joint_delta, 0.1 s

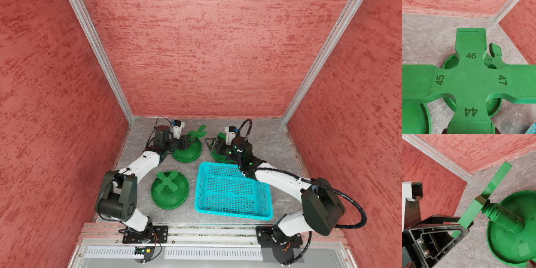R joints 37 87 53 21 -10 49, 365 2 235, 67 71 -23, 34 -56 -75, 86. L joints -14 91 57 6 38 -18, 412 108 193, 55 -75 -37, -53 -66 54, 32. Camera -110 55 878, 63 0 -77, 0 -100 0

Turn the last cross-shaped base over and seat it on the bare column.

R490517607274451230501 L528477514420482671468
